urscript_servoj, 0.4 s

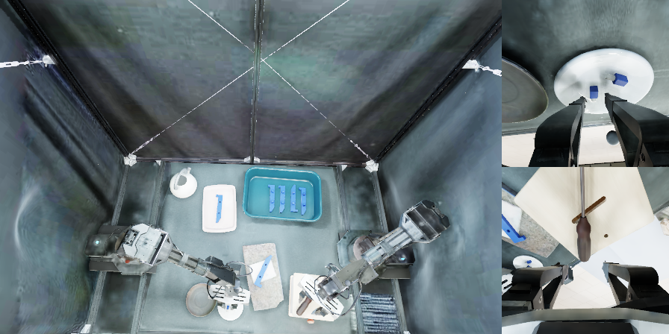R joints 33 -18 33 6 53 163, -204 -196 174, -27 24 -93, -67 -75 0, 46. L joints -17 25 12 -26 51 -85, -210 80 22, -35 4 -93, -12 -99 0, 18. Camera -219 19 1258, 45 -1 -89, 2 -100 2
servoj([0.5749, -0.3177, 0.5792, 0.1071, 0.9337, 2.8489]) # right
rq_move(65) # right
servoj([-0.2983, 0.4316, 0.2089, -0.4581, 0.8958, -1.4879]) # left
rq_move(178) # left

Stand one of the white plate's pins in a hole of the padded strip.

rq_move(64) # right
servoj([-0.2952, 0.4468, 0.2061, -0.4590, 0.8976, -1.4792]) # left
rq_move(182) # left
